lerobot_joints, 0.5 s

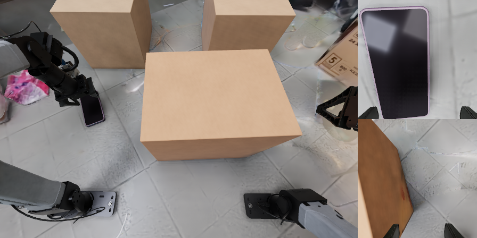R joints 4 58 83 -86 4 17, 195 -308 292, 49 -3 -87, -21 -97 -8, 45. L joints 9 104 77 -57 4 -15, 353 357 79, 12 -5 -99, 40 -91 9, 76. Camera 58 4 554, 41 0 -91, 1 -100 0
{"right_j1.pos": 3.9, "right_j2.pos": 57.9, "right_j3.pos": 83.2, "right_j4.pos": -86.0, "right_j5.pos": 3.8, "right_j6.pos": 16.5, "right_grip.pos": 49, "left_j1.pos": 9.4, "left_j2.pos": 103.8, "left_j3.pos": 76.9, "left_j4.pos": -56.7, "left_j5.pos": 3.7, "left_j6.pos": -14.5, "left_grip.pos": 82}

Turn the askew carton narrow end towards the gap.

{"right_j1.pos": 17.4, "right_j2.pos": 45.5, "right_j3.pos": 73.5, "right_j4.pos": -87.4, "right_j5.pos": 11.4, "right_j6.pos": 41.1, "right_grip.pos": 23, "left_j1.pos": 6.9, "left_j2.pos": 108.9, "left_j3.pos": 85.2, "left_j4.pos": -60.8, "left_j5.pos": 23.2, "left_j6.pos": -10.7, "left_grip.pos": 51}
